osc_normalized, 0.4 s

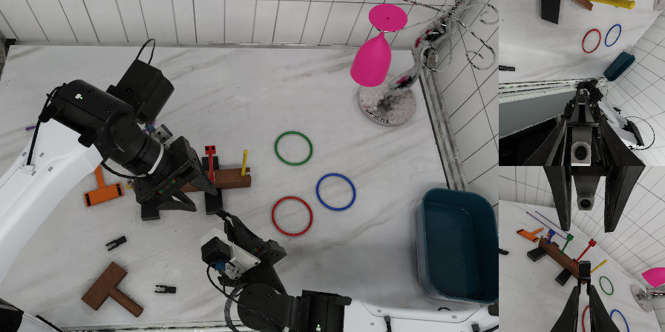R 196 -9 195, 90 38 -22, 44 -74 51, 15. L 226 45 252, -22 -62 -76, 44 -75 49, 40. Camera 0 11 849, 42 -7 -90, -3 -100 6

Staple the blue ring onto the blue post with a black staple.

[0.000, 0.000, 0.000, 0.005, 0.002, -0.002, 1.00, -0.063, -0.106, -0.103, 0.075, -0.168, -0.003, 0.10]
